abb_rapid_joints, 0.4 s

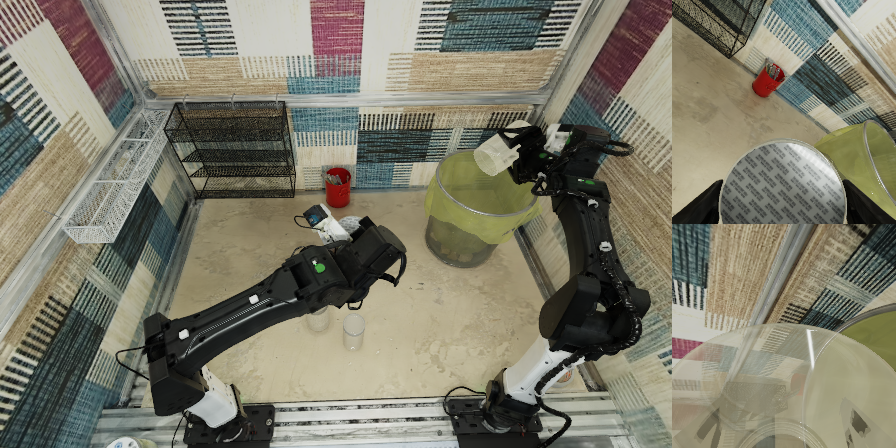R joints -19 99 101 -18 -38 57, 516 -370 385, 91 33 -24, -8 -43 -90, 82. L joints -65 89 95 -52 -51 -79, 288 20 343, 89 -6 -46, 25 -78 58, 86. Camera -120 56 885, 63 -1 -78, -3 -100 -1
T_ROB_R: MoveAbsJ [-18.5,99.3,100.8,-17.6,-37.8,57.4], vmax, fine, tool0;
T_ROB_R: g_MoveTo 82.0;
T_ROB_L: MoveAbsJ [-64.8,89.4,95.5,-51.8,-51.3,-79.4], vmax, fine, tool0;
T_ROB_L: g_MoveTo 85.6;

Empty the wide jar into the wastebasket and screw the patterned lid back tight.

T_ROB_R: MoveAbsJ [-12.2,95.9,101.9,-29.5,-36.9,65.6], vmax, fine, tool0;
T_ROB_R: g_MoveTo 41.2;
T_ROB_L: g_MoveTo 45.2;
